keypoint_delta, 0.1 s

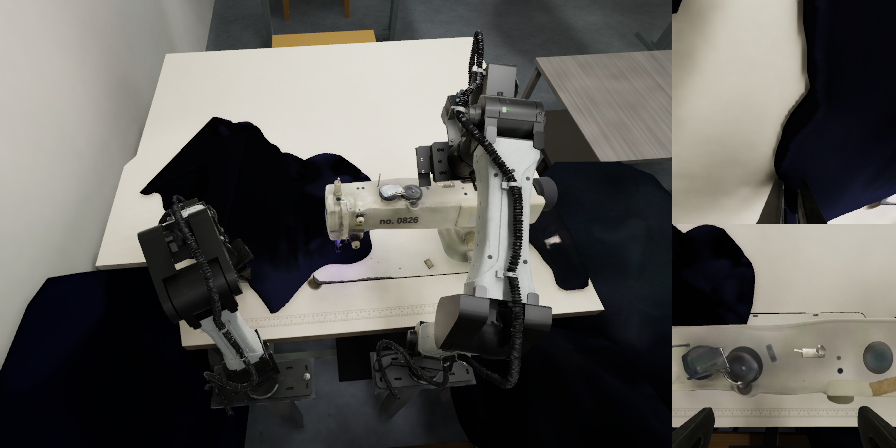R 201 533 461, -4 89 45, 100 1 8, 94. L -222 823 391, 29 96 2, 76 -25 61, 9. Camera 838, -1 84 55, 100 1 0

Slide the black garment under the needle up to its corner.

R500500500 L504495498496500502510496512
